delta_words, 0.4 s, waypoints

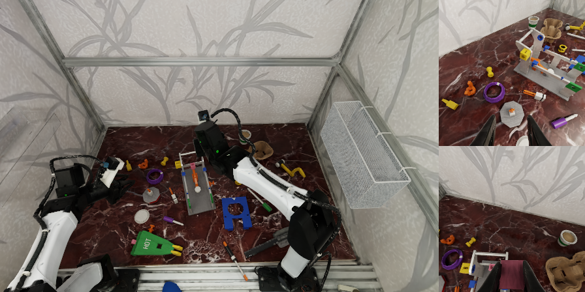R -53 603 535, -25 47 85, 95 -2 30, 25. L -325 689 404, 55 50 67, 77 0 -64, 35. Camera 892, 0 78 63, 100 0 0

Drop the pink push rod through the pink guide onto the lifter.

R left 63 down 118 away 18 tipnear 2 cw 3 tipleft 1 close 25 L right 0 tipaway 0 close 1
